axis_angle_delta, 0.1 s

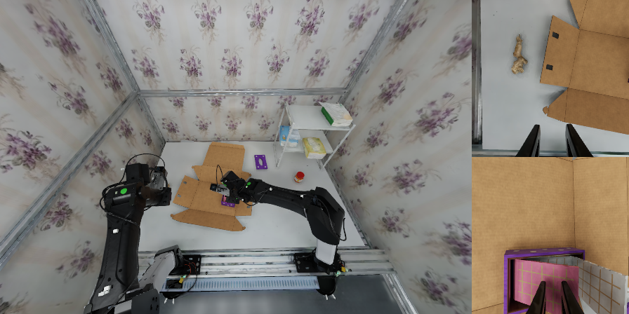R 297 86 86, 43 35 -83, 90 -21 37, 16. L 219 346 202, 42 1 -91, 1 -100 -1, 26. Camera -56 59 788, 64 -1 -77, -2 -100 1

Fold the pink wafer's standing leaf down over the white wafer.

right position: 1.1 0.0 -2.4; rotation: 0.75 0.10 0.66 1.2; gripper: 1.7
left position: 0.0 0.0 0.0; rotation: -0.35 0.17 -0.92 0.1; gripper: 2.6
